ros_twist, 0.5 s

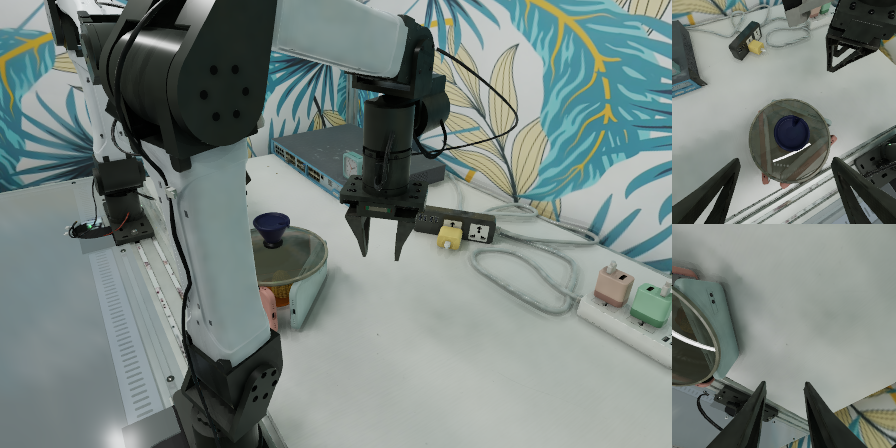R 253 -228 132, 1 -1 -100, 66 -75 1, 38. L 128 -53 181, 63 -30 -72, -43 -90 1, 93. Camera -59 -598 432, 48 74 -48, 84 -54 0

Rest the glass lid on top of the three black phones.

right_twist: {linear: {x: 0.000, y: 0.000, z: 0.000}, angular: {x: 0.00, y: 0.00, z: 0.00}}
right_gripper: {position: 0.038}
left_twist: {linear: {x: -0.012, y: 0.035, z: 0.010}, angular: {x: 0.01, y: 0.00, z: 0.01}}
left_gripper: {position: 0.093}
